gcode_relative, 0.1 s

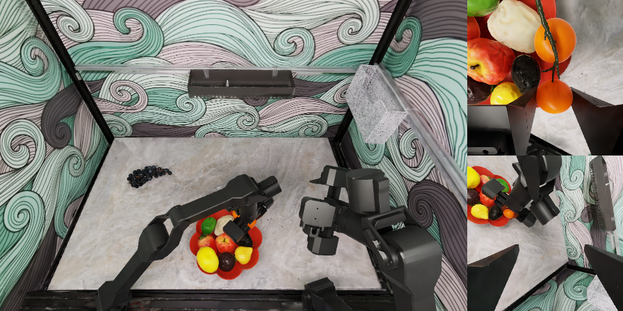R 164 -242 381, 70 29 -65, 71 -19 68, 86. L 234 -117 104, 5 -11 -99, 70 -70 11, 36. Camera -128 -56 894, 65 0 -76, -1 -100 0

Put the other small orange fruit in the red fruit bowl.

T1 G91 G1 X0.0 Y0.0 Z0.0 A0.0 B0.0 C0.0 S85.5
T2 G91 G1 X-4.3 Y-3.2 Z0.2 A0.1 B0.0 C-0.4 S0.0
